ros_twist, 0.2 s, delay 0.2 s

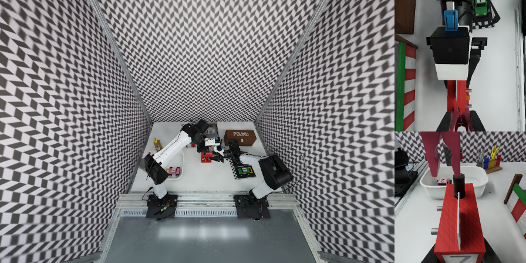R 269 -34 137, 0 97 -26, 100 0 1, 34. L 261 -4 245, -1 -49 -87, -100 0 1, 18. Camera -112 59 896, 63 1 -77, 0 -100 -1

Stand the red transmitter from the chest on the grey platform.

right_twist: {linear: {x: 0.003, y: 0.000, z: -0.001}, angular: {x: 0.00, y: 0.00, z: 0.00}}
right_gripper: {position: 0.000}
left_twist: {linear: {x: 0.001, y: 0.000, z: 0.002}, angular: {x: 0.00, y: 0.00, z: 0.00}}
left_gripper: {position: 0.013}
